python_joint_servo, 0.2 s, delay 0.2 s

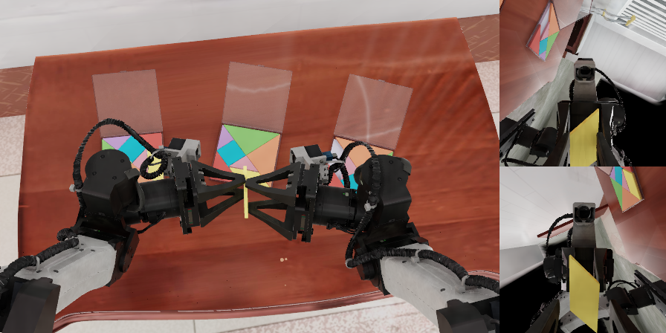R joints 14 80 20 48 -66 102, 243 -13 163, 17 98 -9, -40 -1 -91, 47. L joints -14 85 21 51 64 -102, 259 12 155, 20 -97 -10, 41 -1 91, 25. Camera 6 -6 858, 38 0 -93, 0 -100 0
right.servo_j([0.240, 1.401, 0.342, 0.842, -1.150, 1.776])
right.gripper.move(0.047)
left.servo_j([-0.237, 1.492, 0.371, 0.899, 1.122, -1.782])
left.gripper.move(0.025)

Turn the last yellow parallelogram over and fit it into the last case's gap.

right.servo_j([0.240, 1.402, 0.344, 0.839, -1.150, 1.776])
right.gripper.move(0.017)
left.servo_j([-0.237, 1.492, 0.371, 0.898, 1.118, -1.781])
left.gripper.move(0.015)
